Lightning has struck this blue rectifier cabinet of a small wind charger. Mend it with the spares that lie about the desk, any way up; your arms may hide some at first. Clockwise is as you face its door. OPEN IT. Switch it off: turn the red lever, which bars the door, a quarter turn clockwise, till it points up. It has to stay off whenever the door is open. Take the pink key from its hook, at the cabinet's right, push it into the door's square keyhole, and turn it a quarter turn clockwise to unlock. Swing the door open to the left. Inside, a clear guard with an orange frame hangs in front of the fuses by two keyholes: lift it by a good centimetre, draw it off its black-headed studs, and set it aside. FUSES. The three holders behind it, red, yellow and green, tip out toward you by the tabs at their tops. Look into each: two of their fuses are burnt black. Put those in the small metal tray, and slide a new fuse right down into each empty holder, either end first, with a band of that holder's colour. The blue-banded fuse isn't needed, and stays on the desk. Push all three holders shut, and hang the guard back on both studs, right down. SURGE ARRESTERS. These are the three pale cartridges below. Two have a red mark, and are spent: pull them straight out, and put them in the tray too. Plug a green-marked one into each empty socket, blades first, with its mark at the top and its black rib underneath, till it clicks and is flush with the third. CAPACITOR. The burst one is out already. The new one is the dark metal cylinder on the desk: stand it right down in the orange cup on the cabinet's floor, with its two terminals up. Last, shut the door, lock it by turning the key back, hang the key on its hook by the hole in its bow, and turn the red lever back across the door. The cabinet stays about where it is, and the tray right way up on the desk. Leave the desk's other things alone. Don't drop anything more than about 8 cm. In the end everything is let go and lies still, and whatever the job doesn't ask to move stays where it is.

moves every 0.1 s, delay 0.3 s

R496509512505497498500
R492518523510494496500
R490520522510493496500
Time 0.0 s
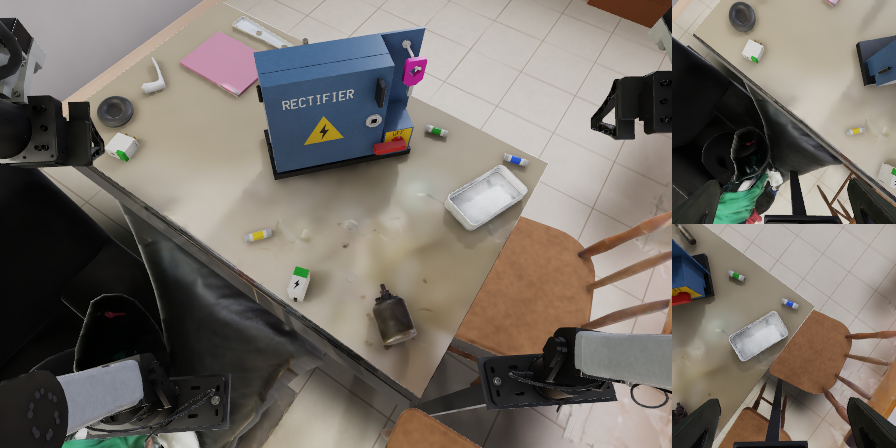C562 R595597342497586550600501505092 L416599329497589546600500507092

R485519517509494496500
R481518518510495496500
R477520519510496497500
R487514510506499498500
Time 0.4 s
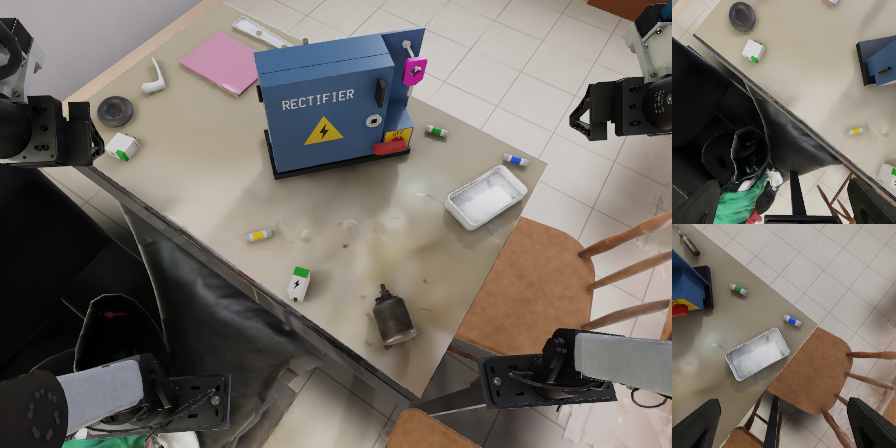C562 R592604350496581558599498511092 L416599329497589546600500507092

R486514508505500499460
R481514511508500500460
R474519513509499500460
R484514506506501500460
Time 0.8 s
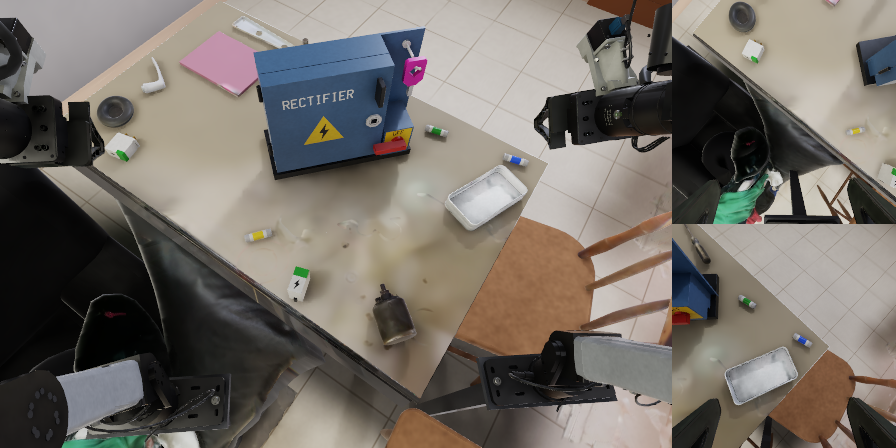C562 R586611356493577564598494518092 L416599329497589546600500507092

R484514504506501501460
R480513507509501501479
R473519507509499502500
R483514503505501501500
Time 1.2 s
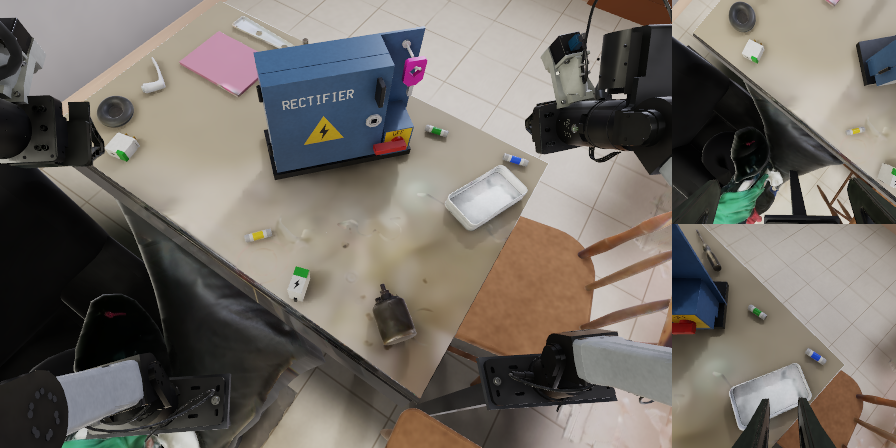C562 R578618361491572569597491522022 L416599329497589546600500507092

R483514501505501502500
R478515504508501502500
R471523503508500503500
R482518501504501502500
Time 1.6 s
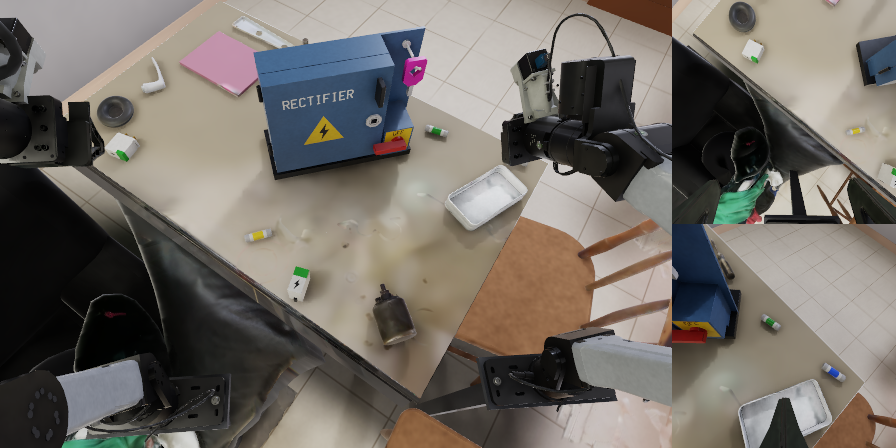C562 R570625363488565575596490525000 L416599329497589546600500507092

R483520499503502502500
R478520500506501503500
R471526498506500503500
R483523498502501502500
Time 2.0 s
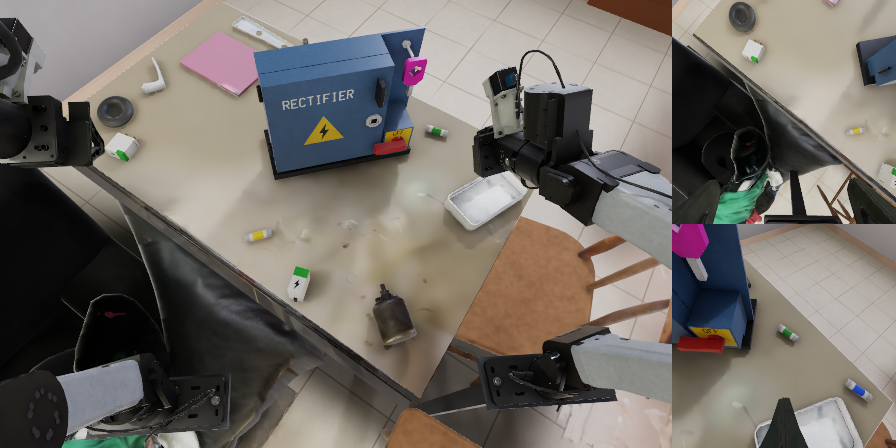C562 R560631365483557580596490528000 L416599329497589546600500507092

R483521497503501503500
R478519497507501505500
R471526493507499505500
R483524493502501502500
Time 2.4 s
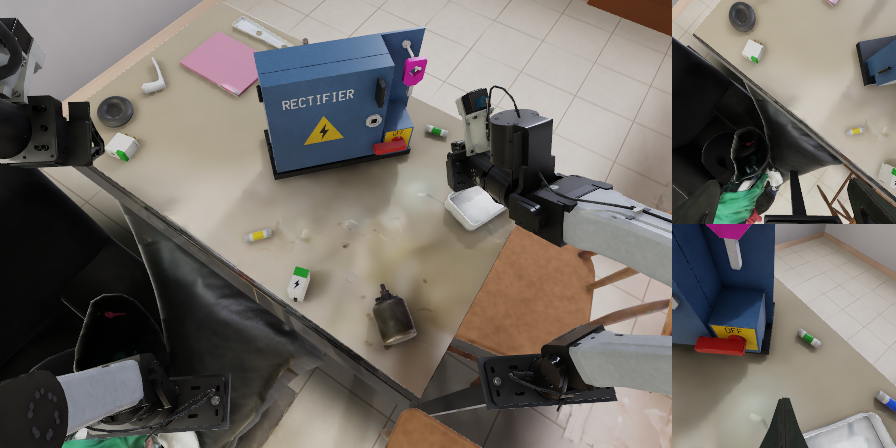C562 R552638364479552583595490531000 L416599329497589546600500507092

R484523493503501503500
R479519495507500506500
R473527491506498507500
R484525492502500503500
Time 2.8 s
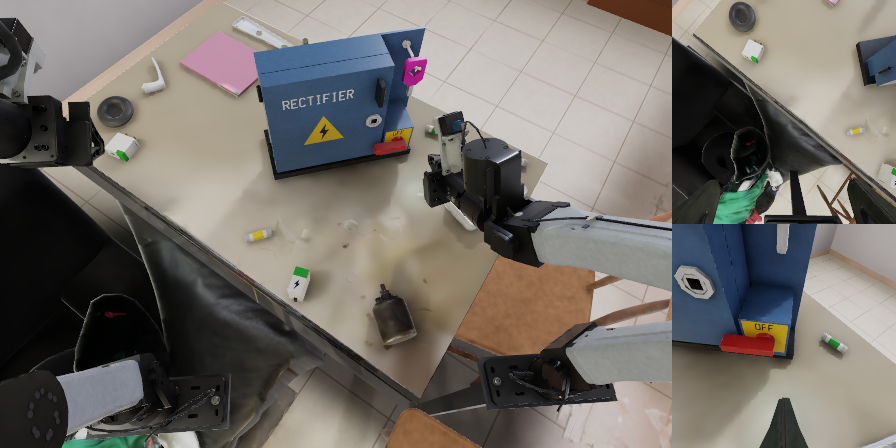C562 R542645363473542586594492534000 L416599329497589546600500507092

R485523497502500504500
R483516503505500507500
R481521503503498507500
R484522501502498505500
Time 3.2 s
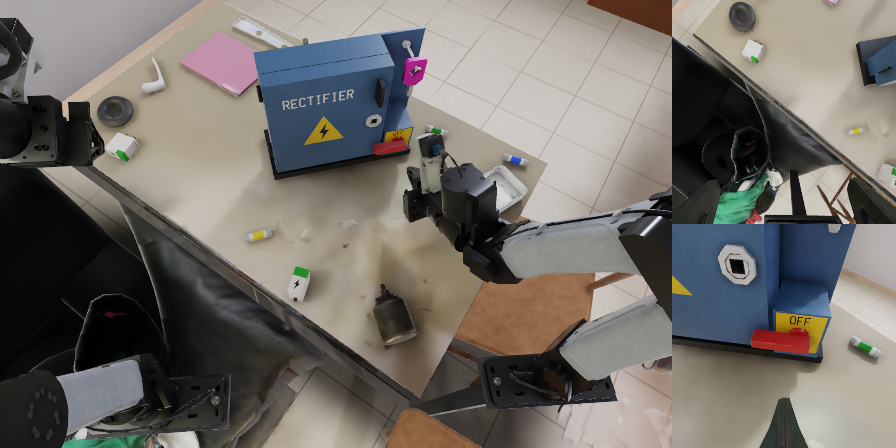C562 R534651361466533588593495537000 L416599329497589546600500507092

R489514501501499504500
R491508505
R493502510
R492498513501501503500
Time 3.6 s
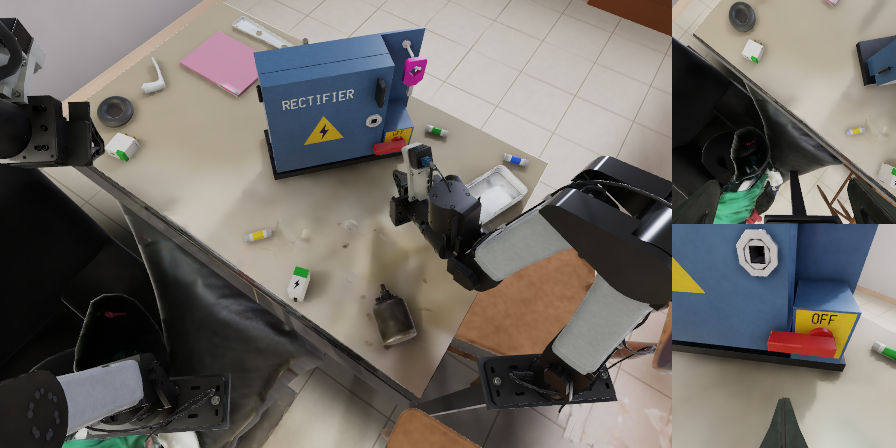C562 R528657362462526589592498539000 L416599329497589546600500507092

R491495514502500504500
R491494515502500504500
R492495515502500503500
R493495516502501503500
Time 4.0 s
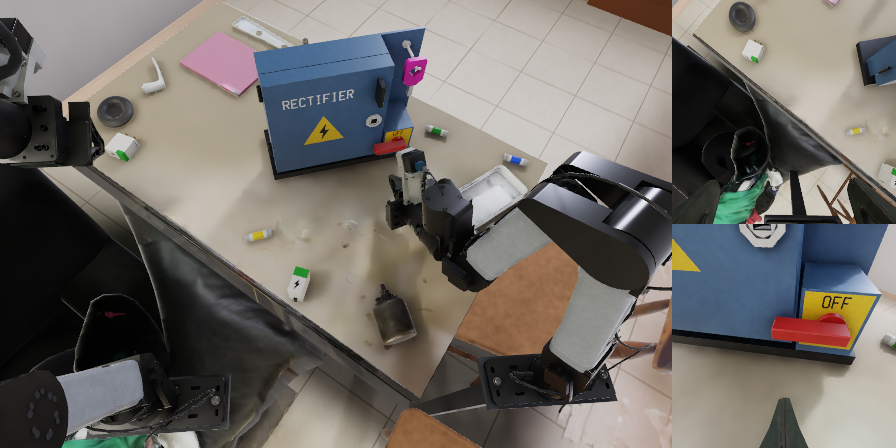C562 R527660363462527588592498540000 L416599329497589546600500507092

R494495513502501503500
R495495511502501503500
R496494509502500503500
R497493509502500503500
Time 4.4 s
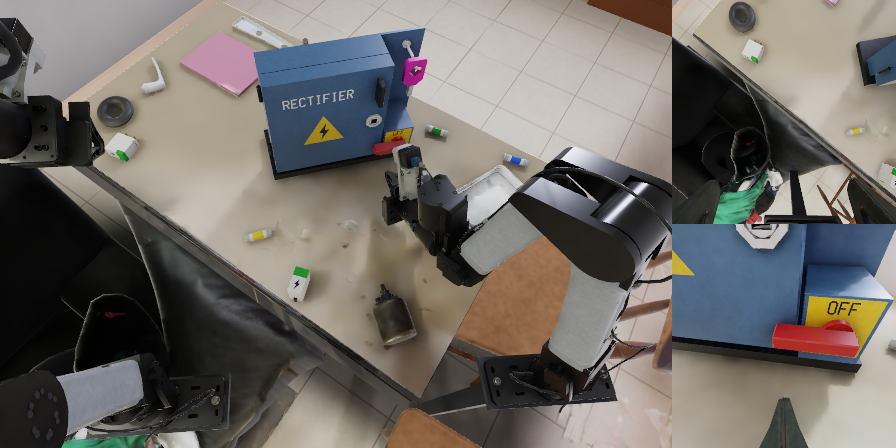C562 R525661365462527589592498540000 L416599329497589546600500507092

R497492508502500503500
R496492508502500503500
R497494506
R498497503
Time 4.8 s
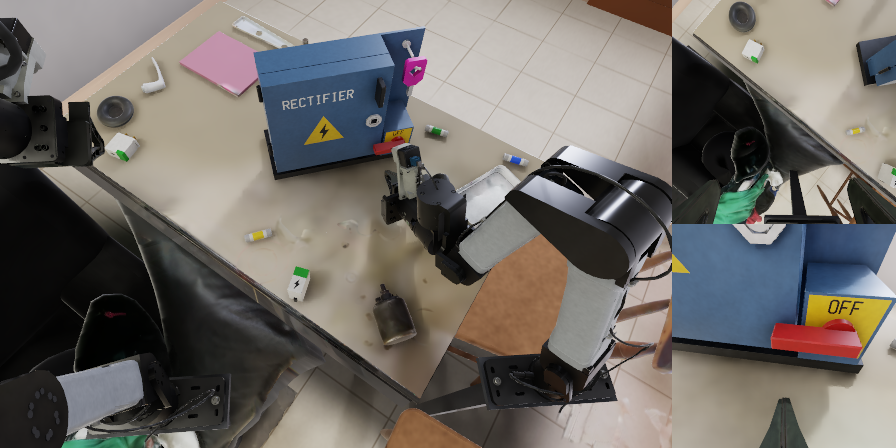C562 R525661366462527589592499540000 L416599329497589546600500507092

hold
hold
hold
hold
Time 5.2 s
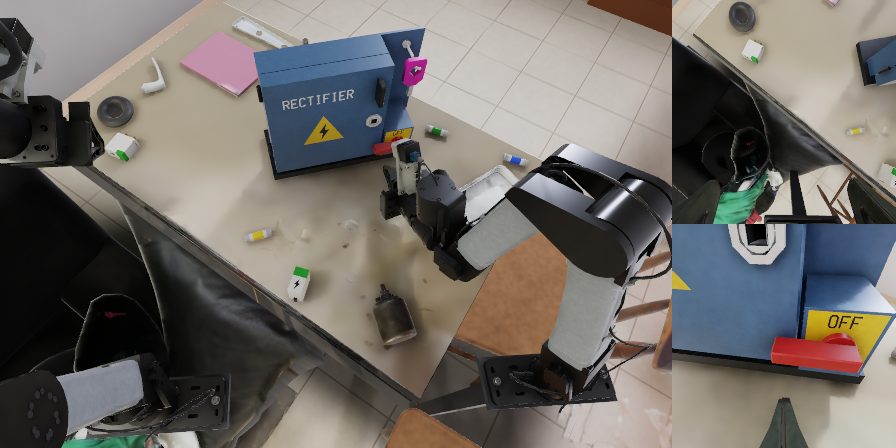C562 R525660368461524589592500540000 L416599329497589546600500507092

R498501506
R496502512
R495503514
R495505512
R496506509499501498500
R498505505
R499504505
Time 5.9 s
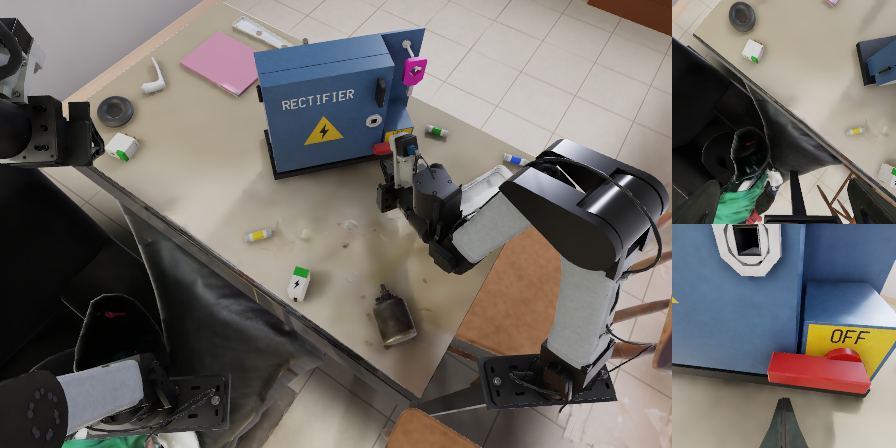C562 R523659372461523589592501540000 L416599329497589546600500507092

R499504506
R499506507
R499506507
R500505505
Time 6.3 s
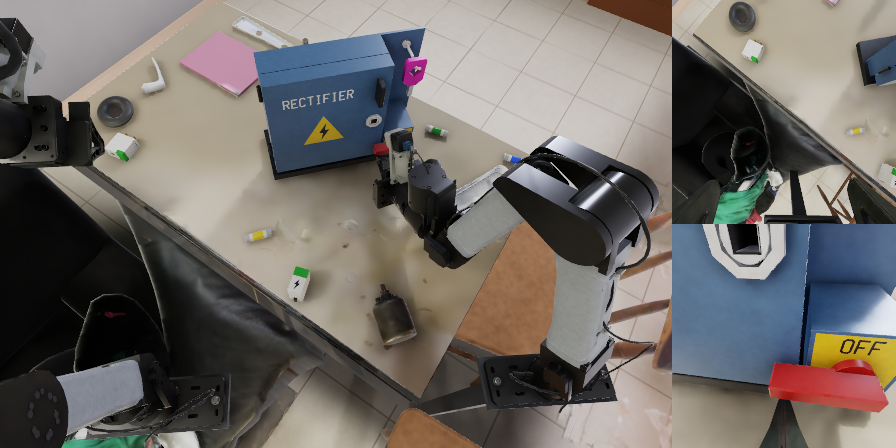C562 R522660374461523589592501539000 L416599329497589546600500507092

R500503503
R501502501
R501502501
hold
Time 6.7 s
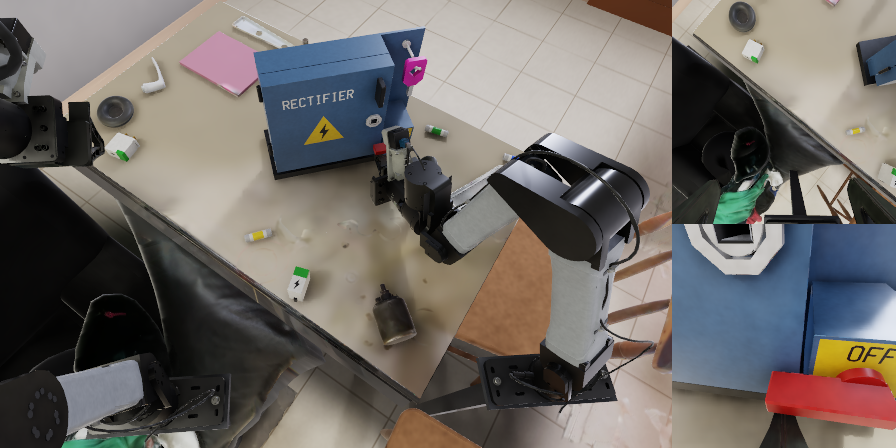C562 R521661376462524589592501539000 L416599329497589546600500507092

R501502501
hold
hold
R500493500501500499500
R500486500502500500500
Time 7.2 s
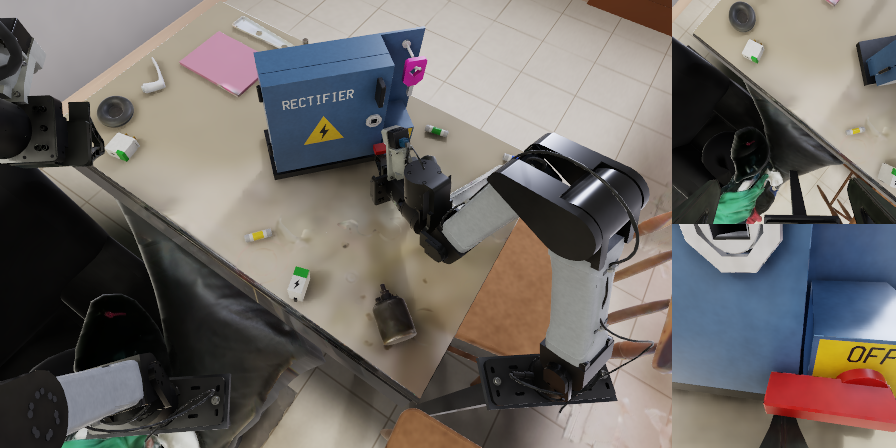C562 R521661376462524589592500539000 L416599329497589546600500507092

R500477501504500501500
R499467502506500502500
R500461503507501503500
R501458504508501503500
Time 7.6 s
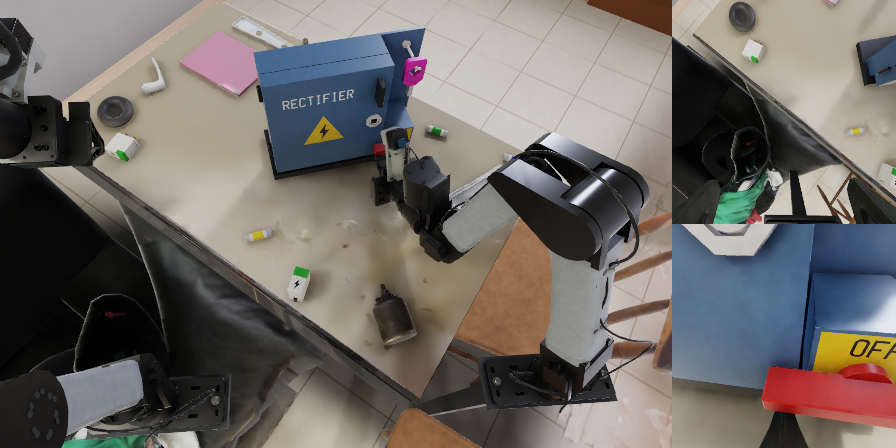C562 R521662376463526589592500539000 L416599329497589546600500507092

R501451505509501504500
R501445505510501505500
R505442507509501506500
R509441508509502506500
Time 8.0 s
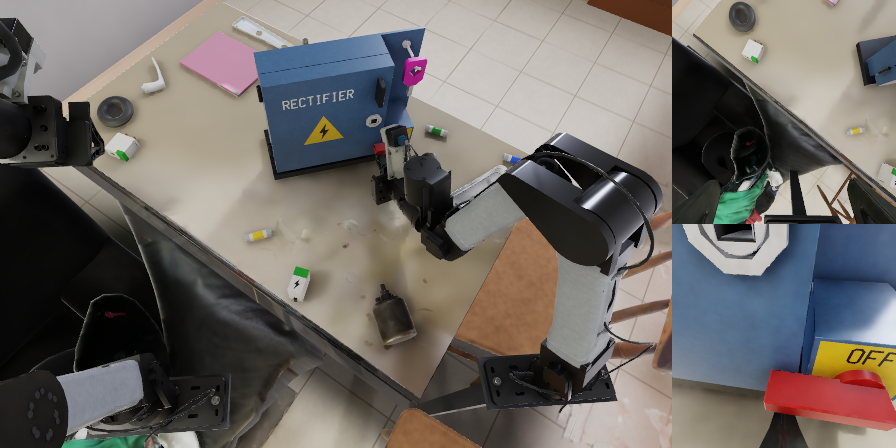C562 R521661376463528589592497539000 L416599329497589546600500507092

R514448509507503506500
R518456510507505506500
R519463510506506505500
R517470509506506504500
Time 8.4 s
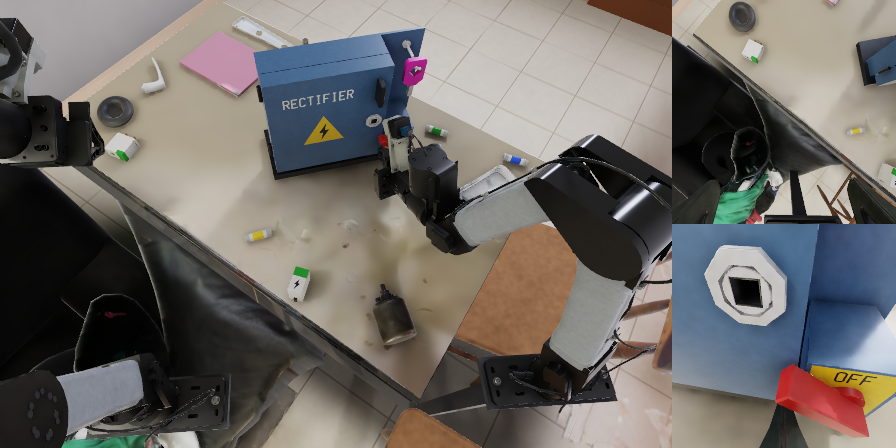C562 R522655376461529588591497541000 L416599329497589546600500507092

R517475508505506504500
R518478507504506503500
R520480507503506503500
R522481507503507502500
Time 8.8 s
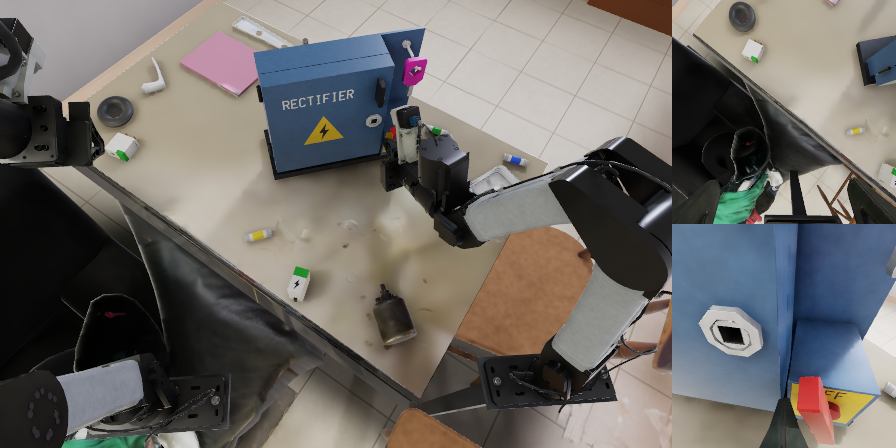C562 R524650377461527588591499541000 L416599329497589546600500507092

R522484506503507502500
R519485505503507502500
R516487503502506502500
R515487503502506502500
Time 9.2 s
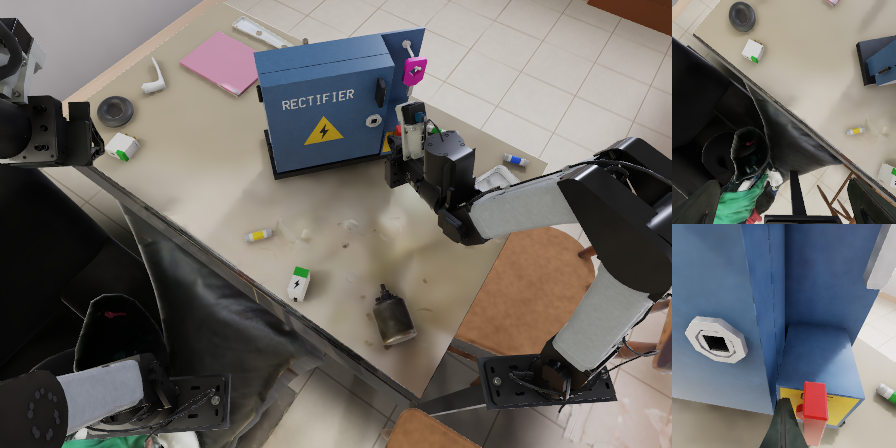C562 R526649378461527588592499540000 L416599329497589546600500507092

R515487503503506502500
R515487503503506502500
R515487503503506502500
R515489503502506501500
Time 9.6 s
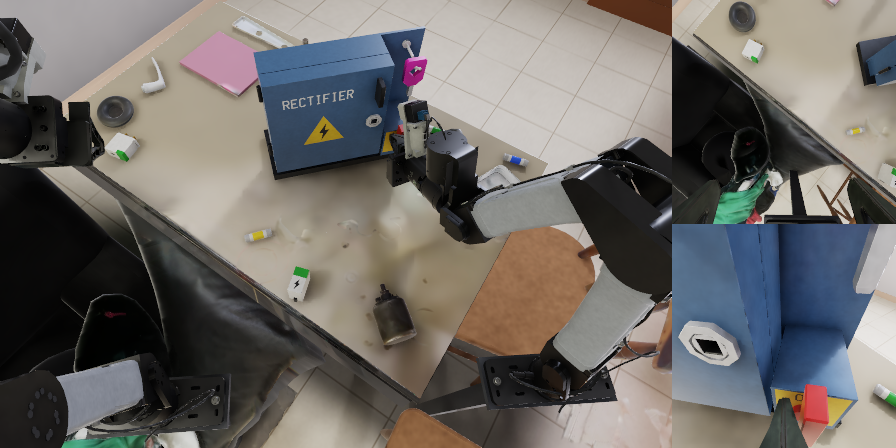C562 R527649378461528588591500540000 L416599329497589546600500507092

R515491503502507501500
R514494503501507501500
R513499504501506500500
R513499504501506500500
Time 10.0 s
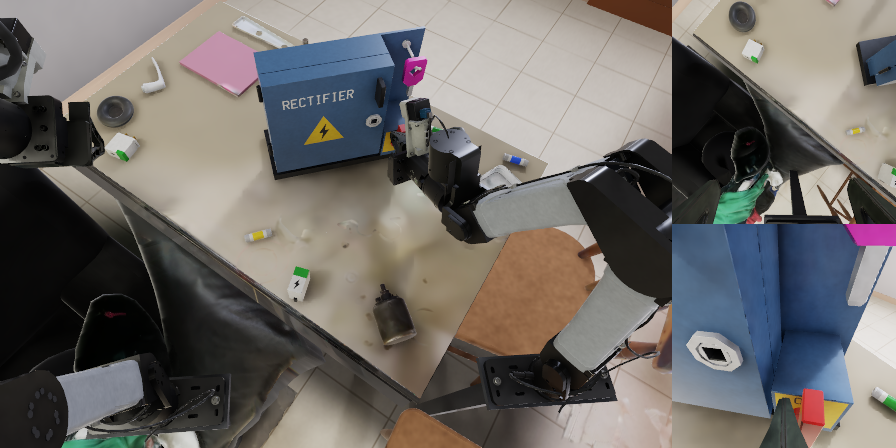C562 R527646378461526588591500541000 L416599329497589546600500507092

R512500504500506500500
R512500504500506499500
R512500504500506499500
R513496490500505499500
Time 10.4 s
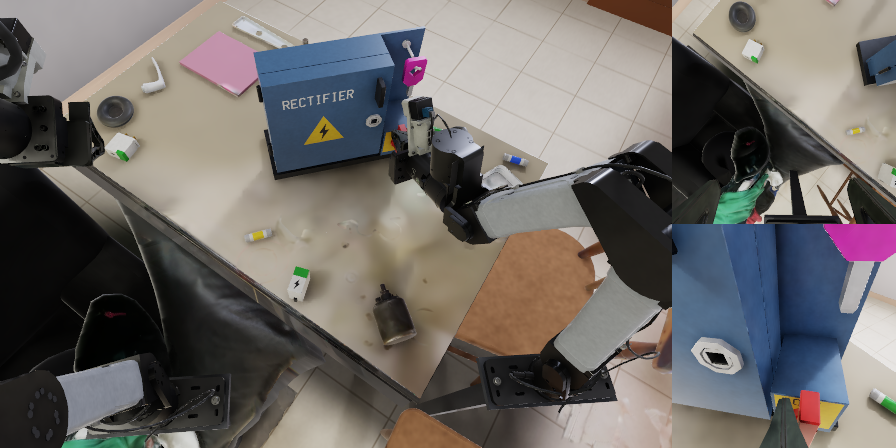C562 R527645378461525589591501540000 L416599329497589546600500507092

R514492476501503499500
R515489466500502499500
R511491463499500499500
R500475472498496499500
R493460483497494500500
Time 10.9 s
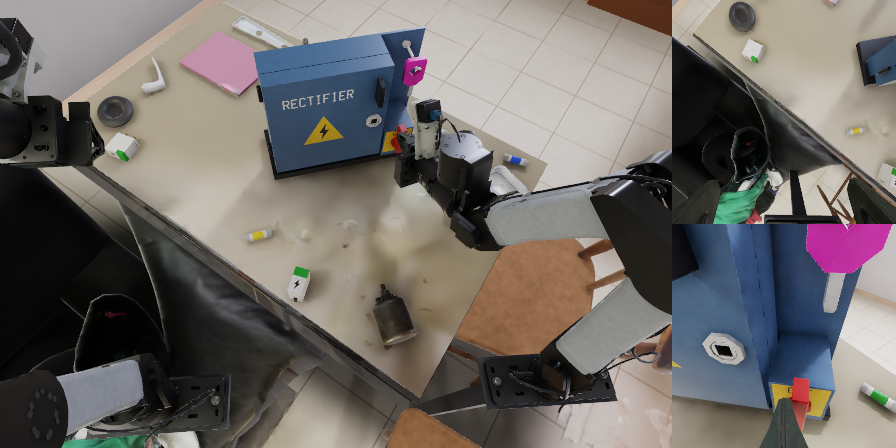C562 R531642374463524590593500538000 L416599329497589546600500507092

R486442494498493501500
R480427504500493503500
R479424508497493503540
R481427510493494501540
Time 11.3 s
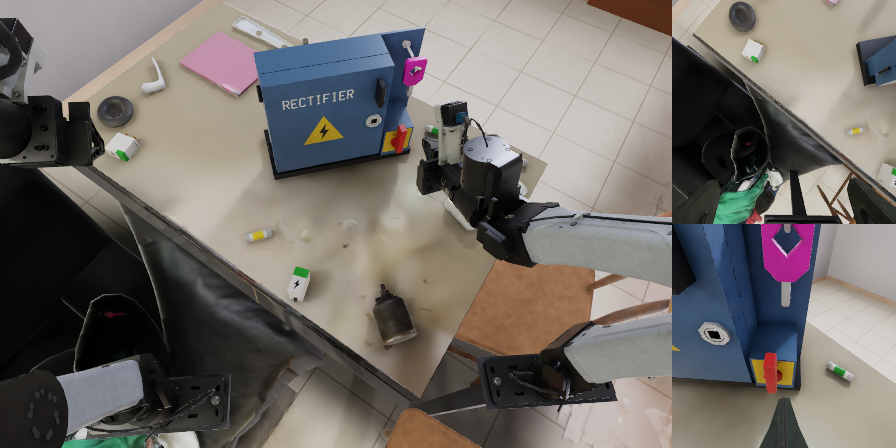C562 R539635367470530591595497532000 L416599329497589546600500507092

R481436511488495501537
R479443511485496501515
R477465512482496500507
R476483512480496499500
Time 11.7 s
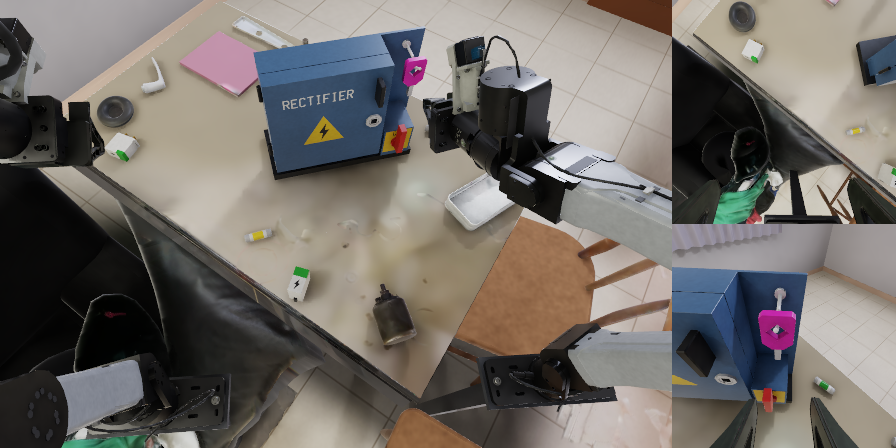C562 R540613370474538589596496529044 L416599329497589546600500507092

R476498510479497499500
R476505509478497500500
R474514510482497501500
R474520512486496503500
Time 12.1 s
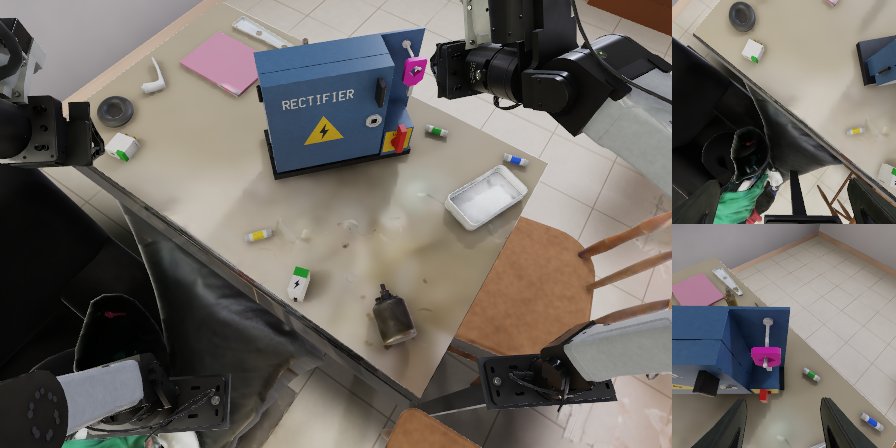C562 R541600374482557580597496524054 L416599329497589546600500507092

R474524509488495503500
R475519504490494504500
R474516503493493504500
R474514502495493505500
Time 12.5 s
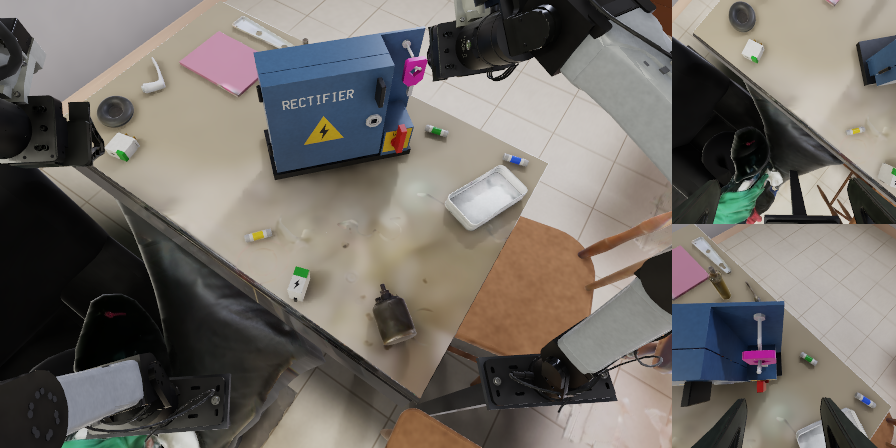C562 R541603378489570570598495520054 L416599329497589546600500507092

R475515503496493504500
R475516504496493504500
R475519503495492504500
R475521503494492503500
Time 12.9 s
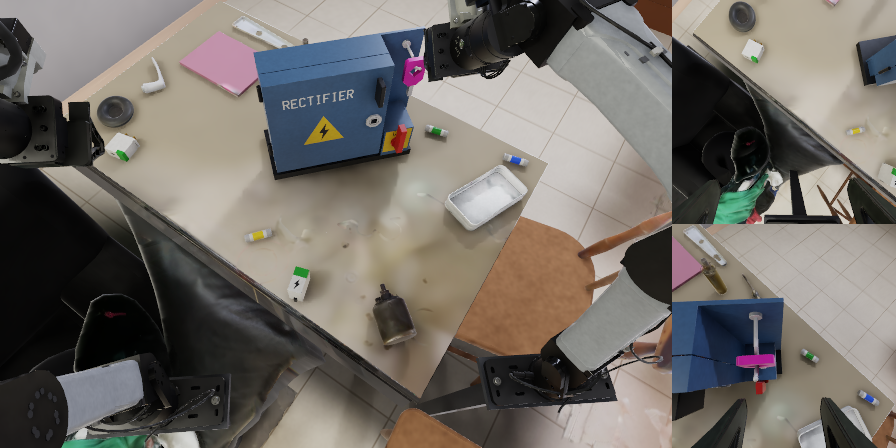C562 R541605380490573568598496519054 L416599329497589546600500507092

R475523502494492503500
R475521500494492503500
R476519497494492503500
R477518496494492502500
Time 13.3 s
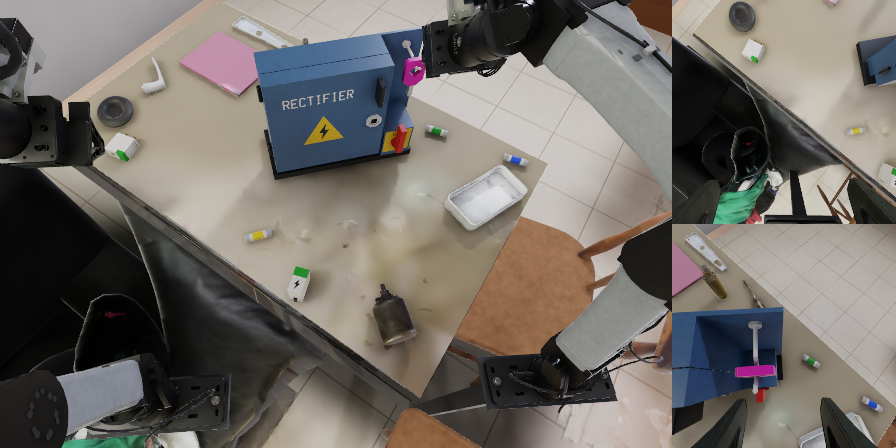C562 R540606382489572569598497519054 L416599329497589546600500507092

R477518496494492502500
R477518496494492502500
R477518496494492502500
R479515496495493502500
R484509496497494502500
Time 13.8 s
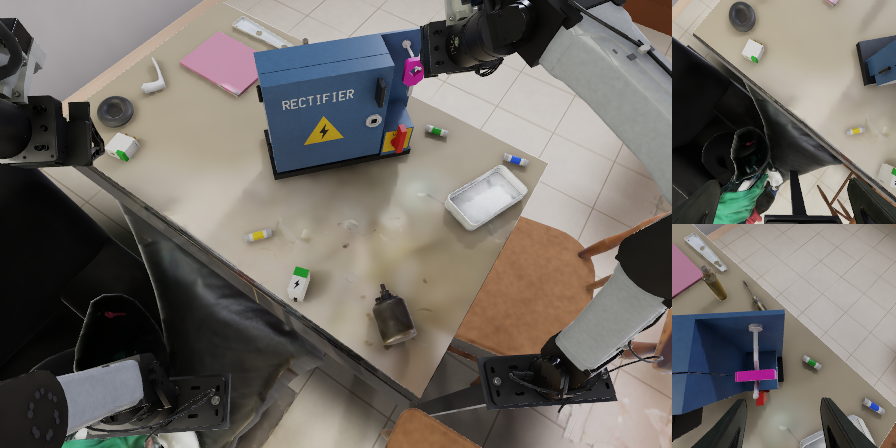C562 R540606383489572569598497519054 L416599329497589546600500507092

R488503496498495502500
R494501498
R498501499
hold
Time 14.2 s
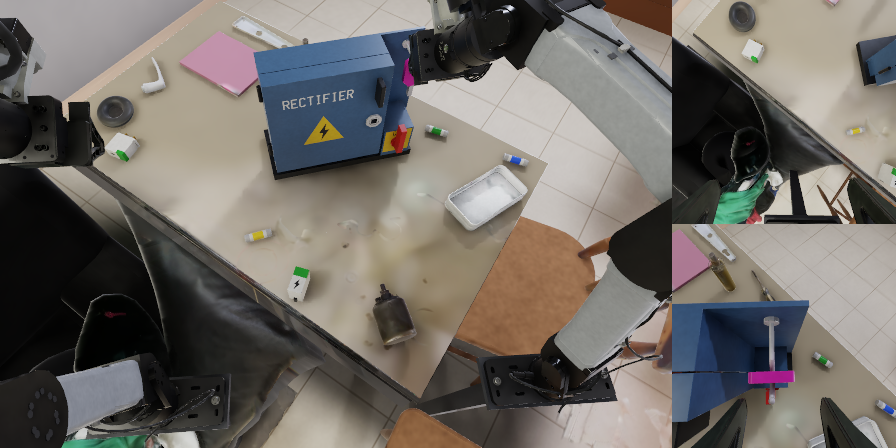C562 R536611383484575565597500524054 L416599329497589546600500507092

hold
hold
R501504504
R501508508501501499500
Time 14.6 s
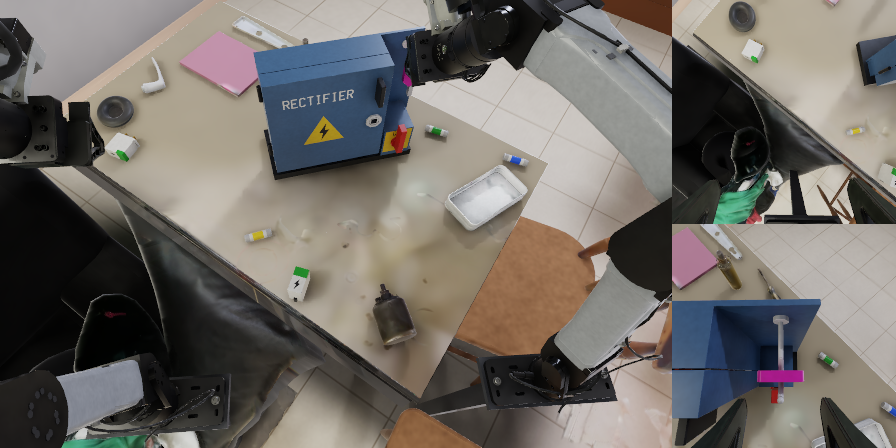C562 R534611383482575564597501525054 L416599329497589546600500507092

R500512511
R500515511
R501517509
R502516508
R503514507
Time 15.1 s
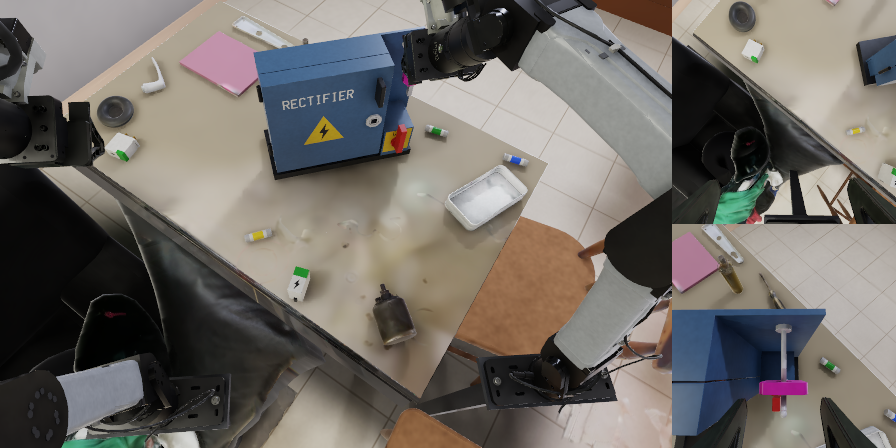C562 R533612385482574565597501526054 L416599329497589546600500507092

R504510505
R504510505
R503511505
R503513506
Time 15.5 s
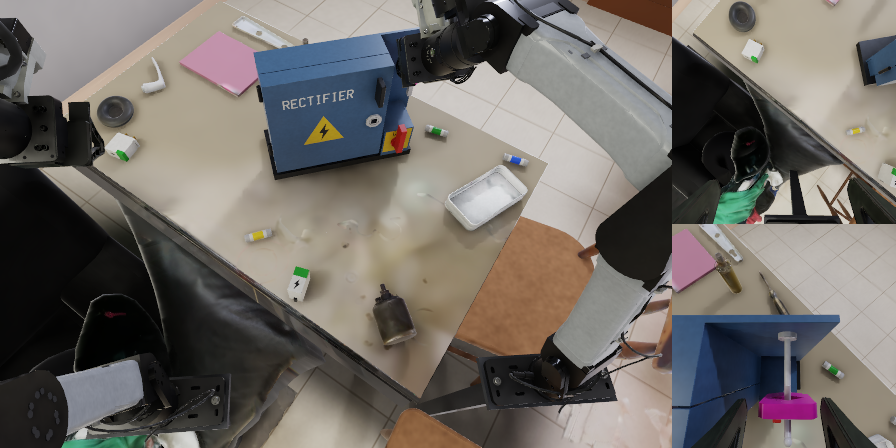C562 R532616387482574565596501526054 L416599329497589546600500507092

R503513506
R504511504
R504507502
R505505502
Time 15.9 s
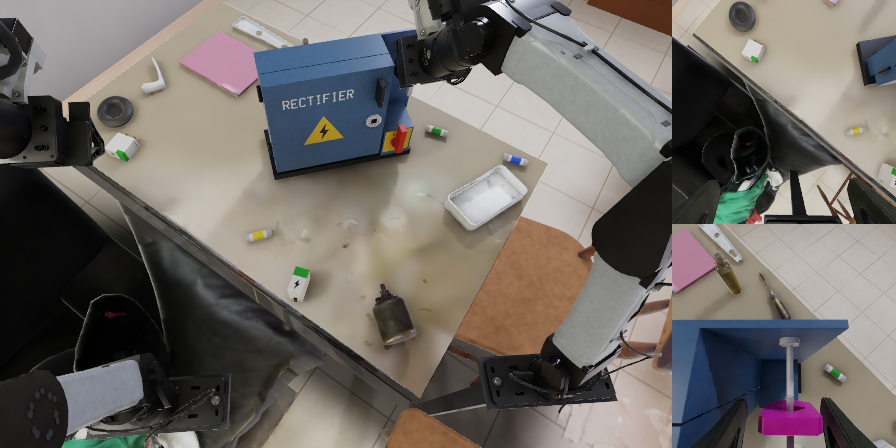C562 R531617388482574565596501526054 L416599329497589546600500507092

R505504502
R505505501
R505504501
R505504501
R505502502
R504501502
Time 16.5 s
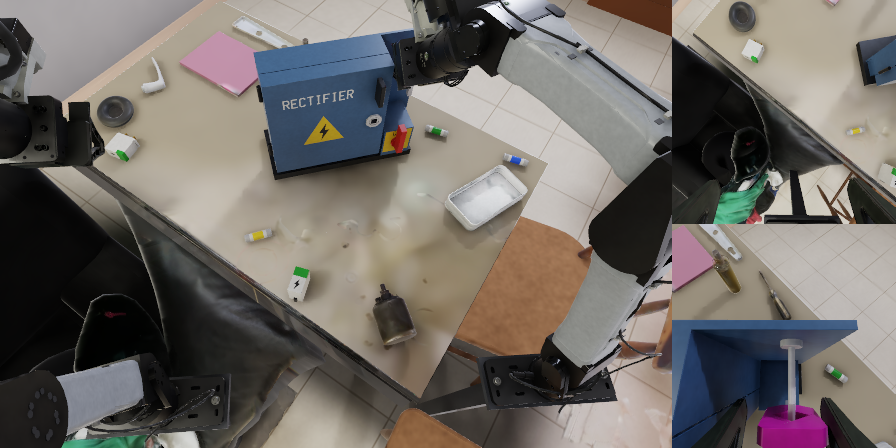C562 R531619389482574564596501526054 L416599329497589546600500507092

R503501501
R502500501
hold
hold
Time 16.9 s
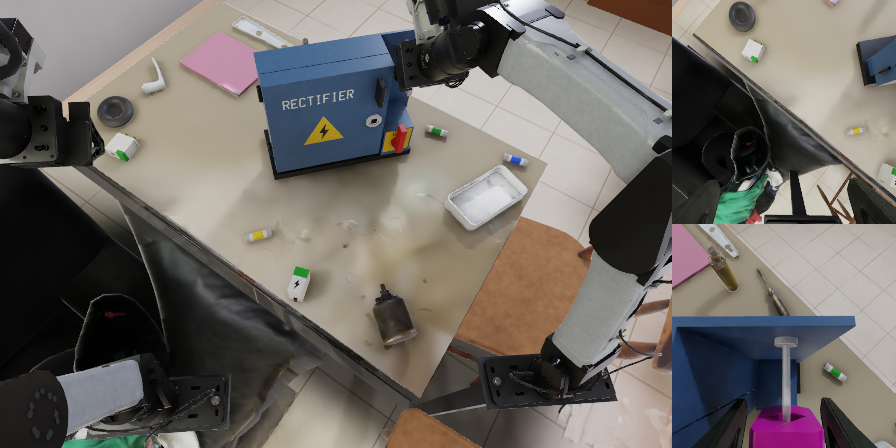C562 R532620389482575564597500526054 L416599329497589546600500507092

hold
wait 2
R500499500500499500468
R500499500500499500468
R500499500500499500485
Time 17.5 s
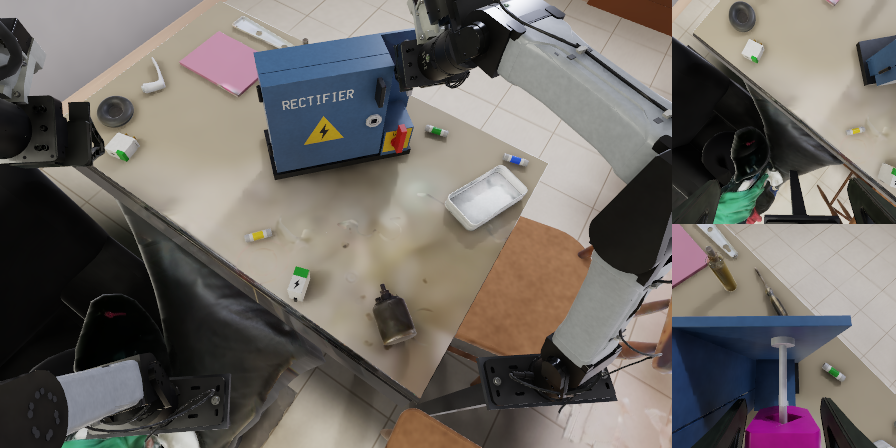C562 R532620389483575564597500525054 L416599329497589546600500507092

R500499500500500500487
R500499500500500500487
R500499500500500500487
R500495500
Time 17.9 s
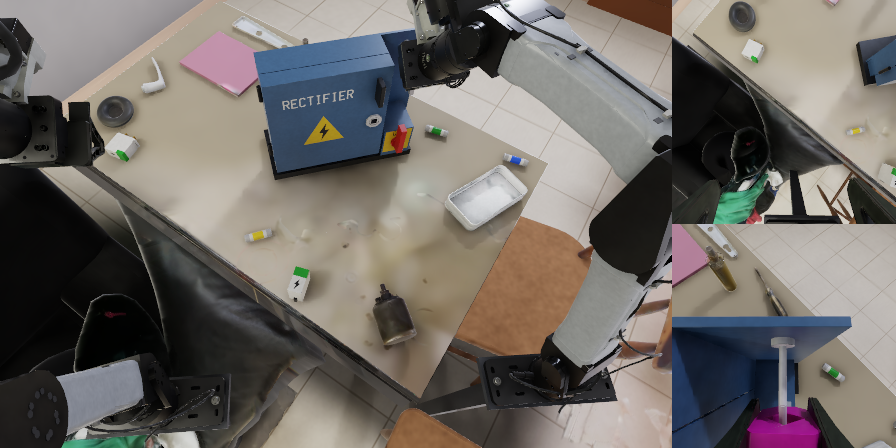C562 R532620389483575564597500526036 L416599329497589546600500507092

R500490500
R499488494
R498487488
R499486484
R503484480
R506483471
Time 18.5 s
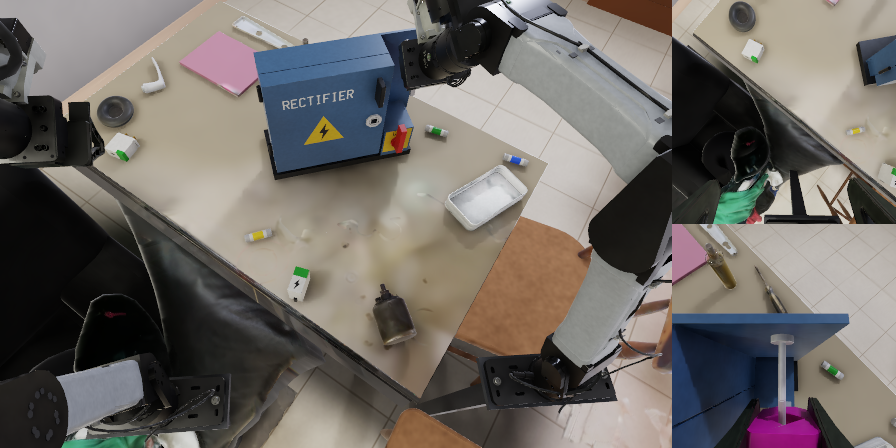C562 R533619389483576563597499526036 L416599329497589546600500507092

R508485465
R510489460
R509489461
R504490466508496499490
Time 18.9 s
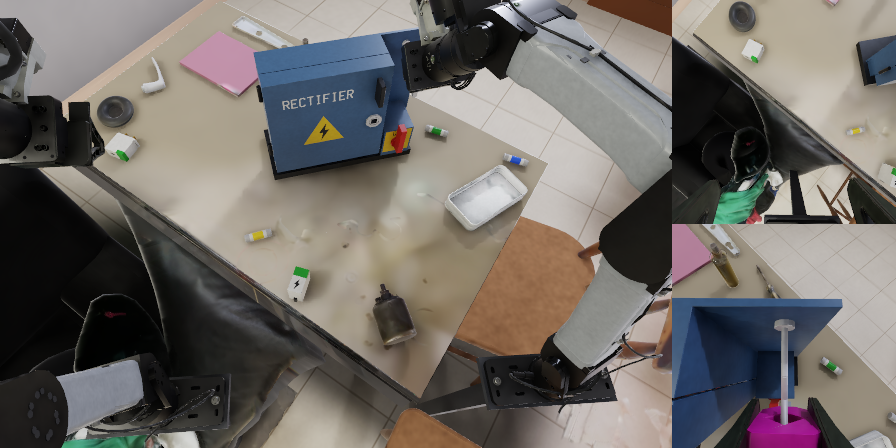C562 R533617384483575564596499527036 L416599329497589546600500507092

R500491471513492497490
R497495477517488493490
R497498482518486490490
R497500484518485488490
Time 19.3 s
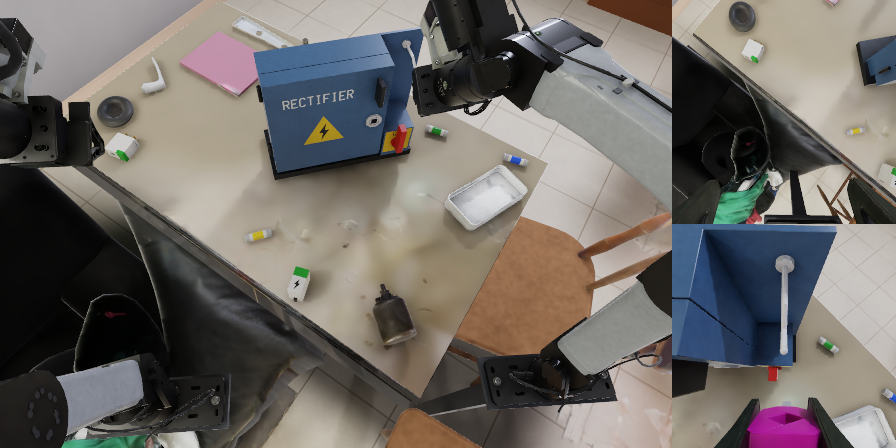C562 R536618374483574565596497528036 L416599329497589546600500507092

R497500484518485487490
R497499484519485487490
R496499484519484486490
R496500484519484486490
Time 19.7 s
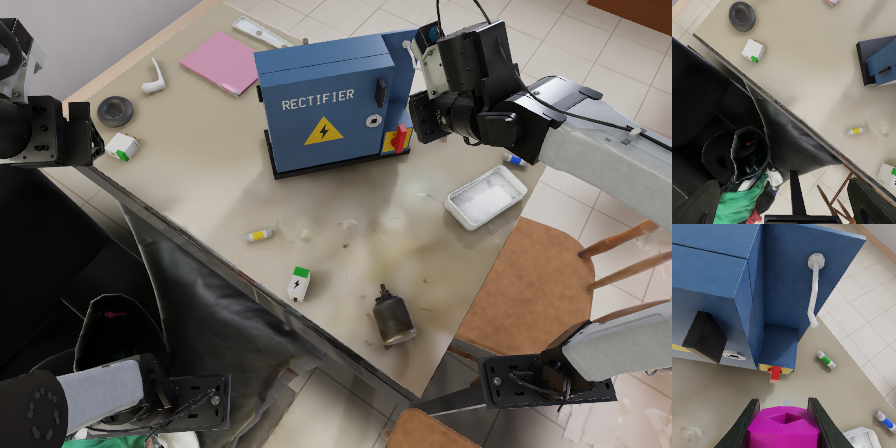C562 R534620369479563575590484539036 L416599329497589546600500507092

R495500485519484486490
R494501484519484486490
R494502484519484486490
R494502483519483486490
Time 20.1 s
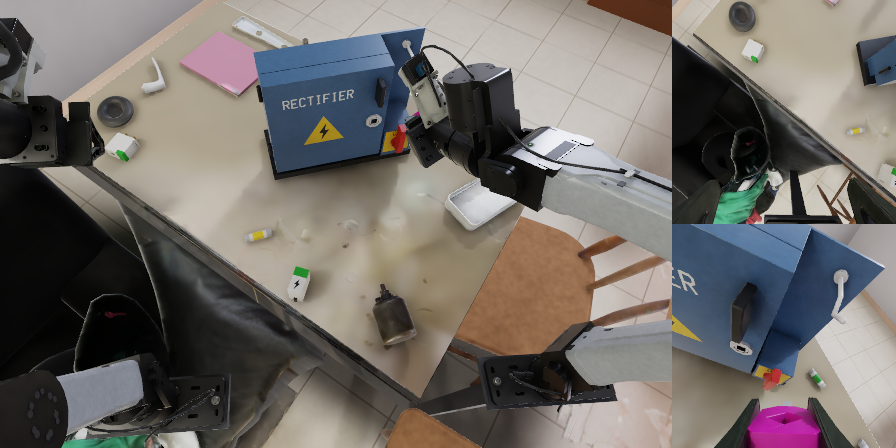C562 R532622366473549583581465548036 L416599329497589546600500507092

R493503483518483486490
R492503483518483487490
R492503484518482487490
R491504483518482487490
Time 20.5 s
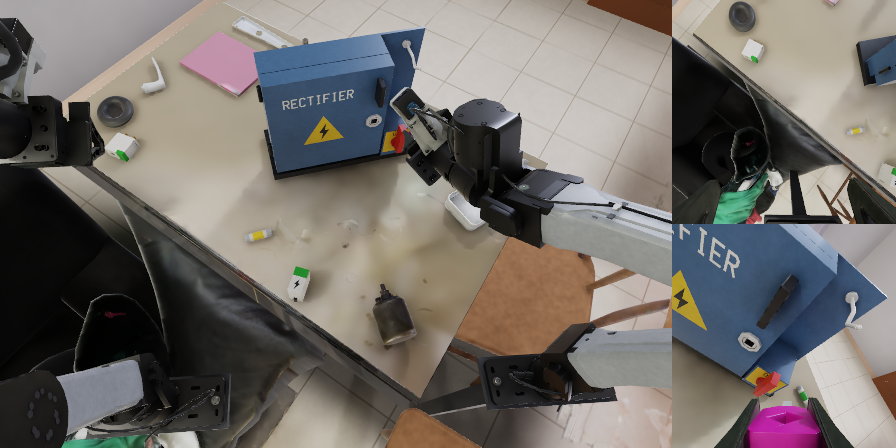C562 R532624364466536587568445549036 L416599329497589546600500507092

R489503483518481487490
R489504483518481486490
R489507484518481486490
R489511484518482485490
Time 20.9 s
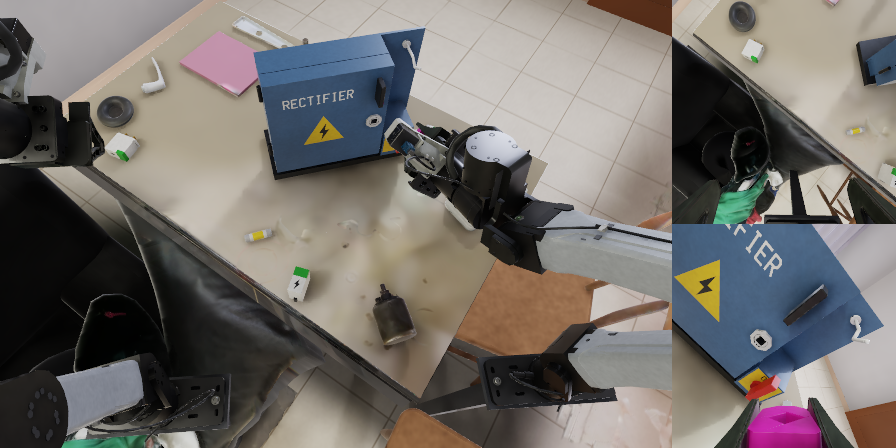C562 R530626360457523587553429545036 L416599329497589546600500507092

R488515484517481485490
R488515483517481485490
R488514483517481485490
R487513482517481485490
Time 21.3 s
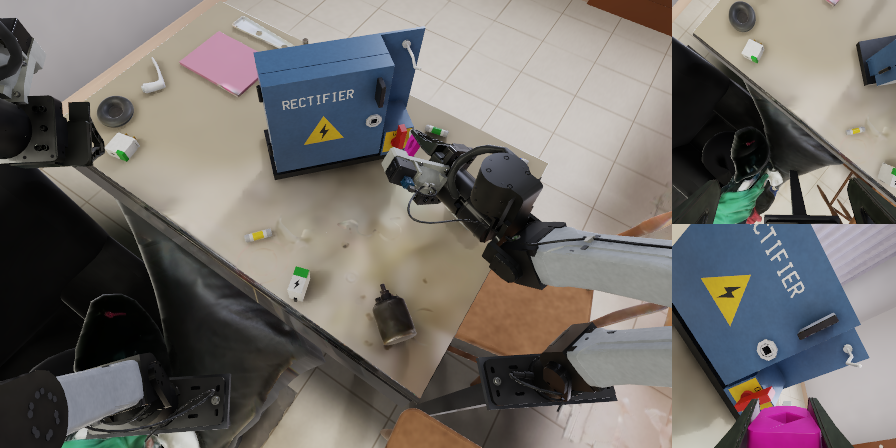C562 R528626357445511583538415536036 L416599329497589546600500507092

R487512482517481486490
R488512481518481486490
R488513480518480486490
R487513485517481487490
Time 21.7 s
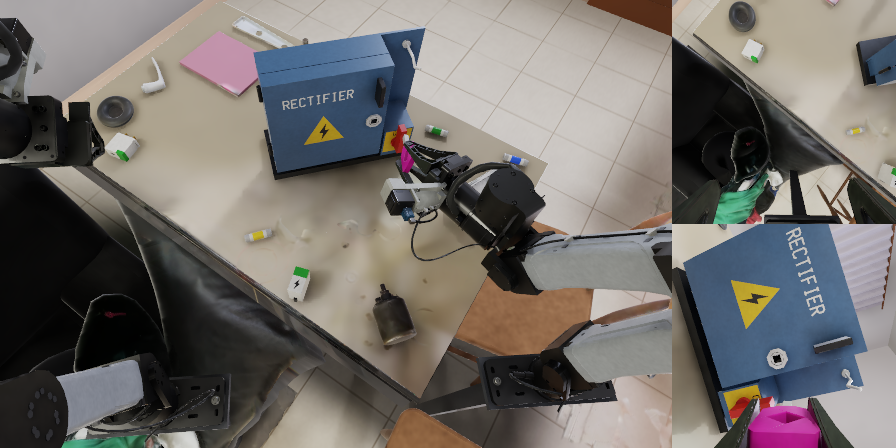C562 R526630354434505575521405524036 L416599329497589546600500507092

R485512491517481487490
R486508497512485491490
R487499502508489496490
R488490505506493500490
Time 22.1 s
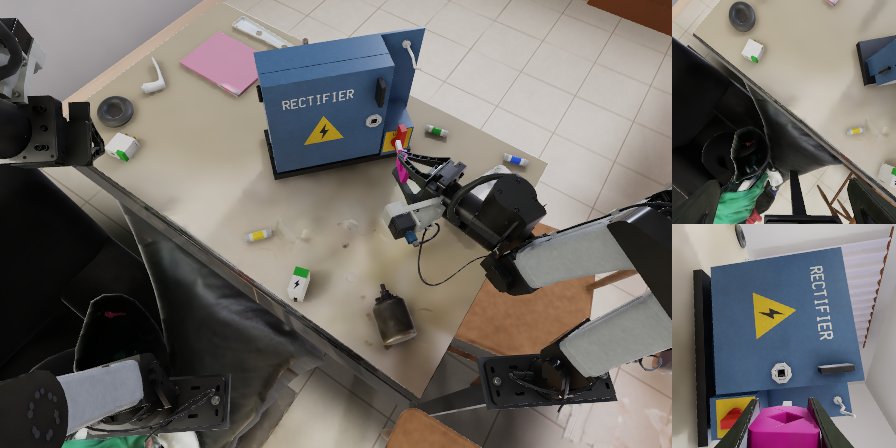C562 R524634352424502565505400509036 L416599329497589546600500507092

R490489506505495501490
R492491507504496501490
R492492508503497501490
R492492508502497501490
